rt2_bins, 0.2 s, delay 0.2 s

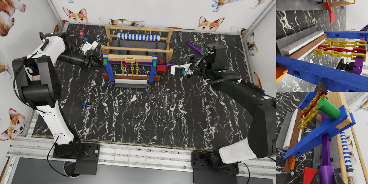R 382 -83 178, 33 87 -37, 71 2 70, 17. L 373 226 143, 7 -88 -47, -9 -48 88, 0. Camera -33 35 801, 40 3 -92, 8 -100 1

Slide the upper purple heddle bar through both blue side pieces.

0 129 130 129 128 127 128 255 128 128 128 128 128 128 255
